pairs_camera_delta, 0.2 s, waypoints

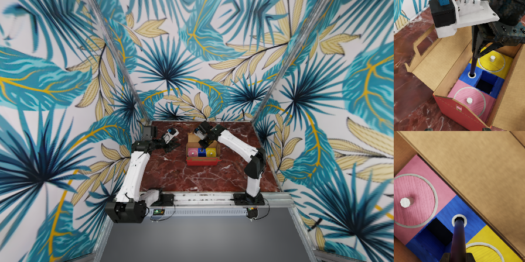R 45 100 814, -25 39 89, 71 -55 44, 12. L -123 72 695, 72 0 69, 51 67 -53, 38. Camera 890, 2 -63 -78

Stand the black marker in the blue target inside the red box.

R: position x=+0 y=+3 z=+6 rotation rx=-0.9 ry=+0.7 rz=+0.1 grip=-12 | L: position x=+0 y=+0 z=+0 rotation rx=-0.1 ry=+0.0 rz=+0.0
